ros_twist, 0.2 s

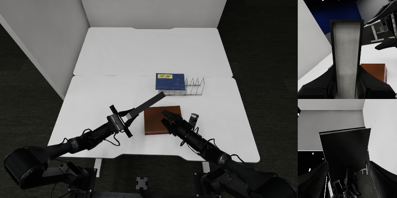R 233 -90 281, 66 75 0, 0 0 -100, 77. L 249 51 280, 62 -78 1, -70 -56 -45, 27. Camera -119 -43 964, 55 4 -84, 4 -100 -2

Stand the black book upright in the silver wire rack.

right_twist: {linear: {x: 0.000, y: 0.000, z: 0.000}, angular: {x: 0.00, y: 0.00, z: 0.00}}
right_gripper: {position: 0.077}
left_twist: {linear: {x: -0.002, y: 0.001, z: 0.000}, angular: {x: 1.35, y: -1.61, z: 0.00}}
left_gripper: {position: 0.000}
